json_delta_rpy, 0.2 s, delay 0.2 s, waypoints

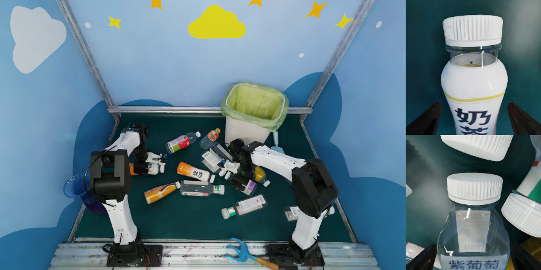R 288 -130 44, -1 -1 -100, 85 -52 0, 82. L 363 325 39, -2 0 -100, -100 -2 2, 76. Camera -107 61 862, 64 -1 -77, -1 -100 1

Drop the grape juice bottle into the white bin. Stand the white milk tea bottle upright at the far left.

{"right": {"position": {"x": -2.3, "y": -3.0, "z": -13.4}, "rotation": {"roll": -0.4, "pitch": 0.2, "yaw": -0.8}, "grip": 0.90}, "left": {"position": {"x": -0.2, "y": -2.2, "z": -9.1}, "rotation": {"roll": -0.2, "pitch": -0.3, "yaw": 1.0}, "grip": 0.84}}
